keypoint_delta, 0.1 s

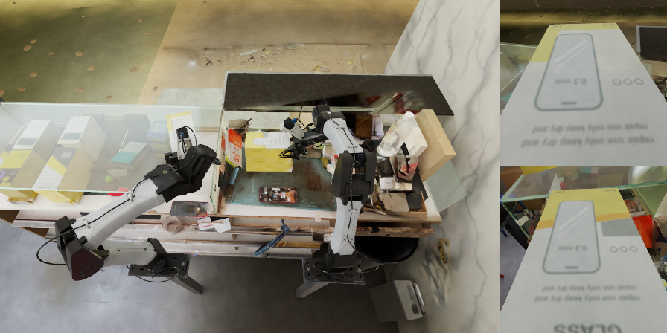R 117 768 589, -87 49 0, 5 9 99, 78. L -214 653 489, -29 39 88, 96 8 28, 80. Camera 940, 0 84 55, 100 1 0

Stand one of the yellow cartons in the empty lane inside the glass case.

R499478498496491543490478464 L494478497457480496536494515
